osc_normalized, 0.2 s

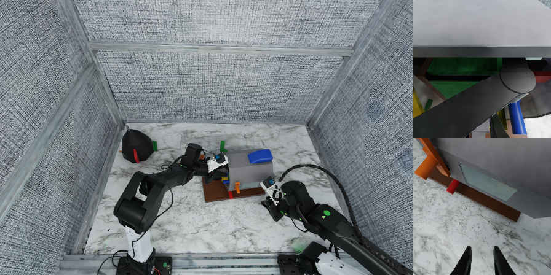R 203 -162 134, 51 36 -78, 57 -82 -1, 26. L 344 -5 116, 13 -89 -43, -99 -14 -1, 22. Camera -92 98 900, 63 -3 -78, -1 -100 3

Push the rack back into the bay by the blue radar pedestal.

[0.000, 0.000, 0.000, 0.000, 0.000, 0.000, 0.43, 0.012, 0.037, 0.010, 0.012, 0.002, 0.018, 0.23]
